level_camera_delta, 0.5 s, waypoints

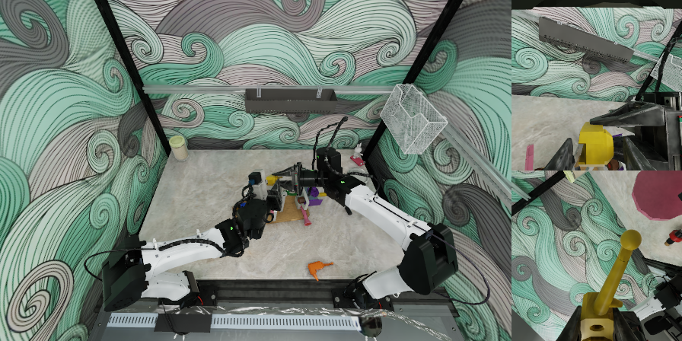R 69 571 449, -94 27 21, 10 80 -59, 27. L 50 554 419, 32 3 95, 89 -34 -30, 49. Camera 861, 0 76 65, 100 0 0

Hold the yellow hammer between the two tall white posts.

R500500500500500500473 L500500501501500500460
